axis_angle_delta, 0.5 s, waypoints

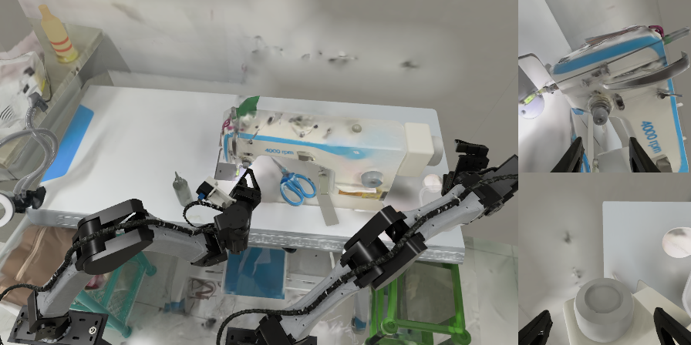R 445 -657 161, 89 5 -45, -45 1 -89, 93. L 382 -151 101, 100 -1 -1, 0 -39 92, 43. Camera -164 -241 931, 56 6 -83, 10 -99 0

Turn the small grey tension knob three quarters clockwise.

right position: 0.0 0.0 0.0; rotation: -0.81 -0.58 0.01 0.1; gripper: 9.3
left position: 2.8 0.5 -0.3; rotation: 0.78 0.32 0.53 0.9; gripper: 4.4
